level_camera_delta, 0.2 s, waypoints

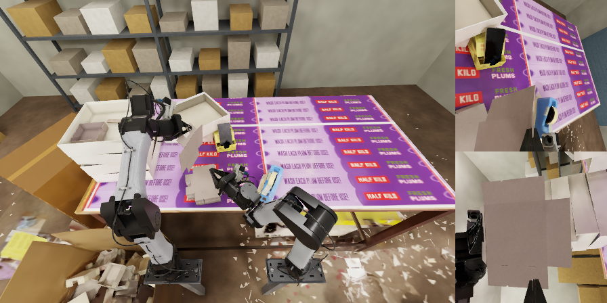R -74 627 435, -71 -18 68, -26 97 -1, 0. L -160 497 547, 62 53 58, 73 -66 -19, 1. Camera 860, -2 76 65, 100 2 0

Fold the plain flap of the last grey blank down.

R496495504502500499500 L509484500502499501499
